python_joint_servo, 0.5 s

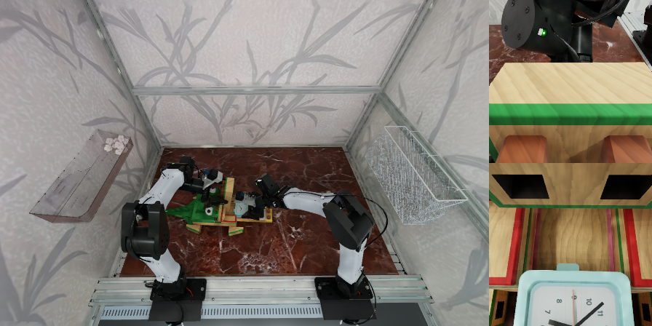R joints 41 111 69 -13 -29 -37, 294 60 67, 5 70 -72, 100 -6 1, 61. L joints -3 98 75 -65 71 89, 300 130 212, -4 -94 -33, -100 5 -1, 84. Camera -116 56 886, 64 0 -77, -1 -100 -1
right.servo_j([0.717, 1.941, 1.201, -0.232, -0.512, -0.638])
right.gripper.move(0.061)
left.servo_j([-0.050, 1.710, 1.303, -1.141, 1.237, 1.557])
left.gripper.move(0.084)

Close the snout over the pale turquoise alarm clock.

right.servo_j([0.689, 1.852, 1.219, -0.370, -0.551, -0.676])
right.gripper.move(0.081)
left.servo_j([-0.050, 1.729, 1.327, -1.200, 1.235, 1.616])
left.gripper.move(0.071)
